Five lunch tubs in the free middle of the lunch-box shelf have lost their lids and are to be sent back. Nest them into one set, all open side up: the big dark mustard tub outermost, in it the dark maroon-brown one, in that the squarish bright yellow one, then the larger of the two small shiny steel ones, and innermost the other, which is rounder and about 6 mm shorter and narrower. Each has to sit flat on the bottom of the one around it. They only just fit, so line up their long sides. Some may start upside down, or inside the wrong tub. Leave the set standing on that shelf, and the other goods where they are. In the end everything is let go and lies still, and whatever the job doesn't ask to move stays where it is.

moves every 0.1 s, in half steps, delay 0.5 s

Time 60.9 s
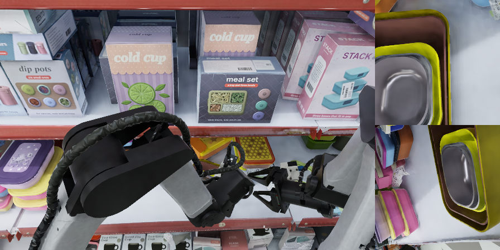C543 R546650348428548551533587464061 L523656347518569570591515462060

done
